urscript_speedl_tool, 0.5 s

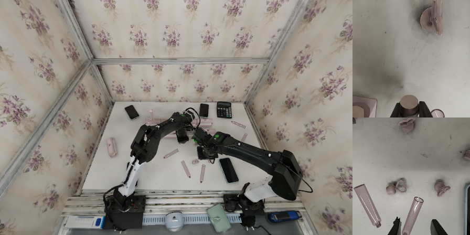R 165 760 350, -1 97 23, 100 0 7, 33. L 54 829 484, 13 99 4, 20 1 -98, 20. Camera 875, 1 77 63, 100 -1 0

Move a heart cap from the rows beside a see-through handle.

speedl(in_tool([0.063, 0.093, 0.042, -0.05, -0.17, 0.42]), a=5) # right
rq_move(146) # right
speedl(in_tool([-0.003, -0.001, 0.025, 0.00, 0.00, 0.00]), a=5) # left
rq_move(214) # left
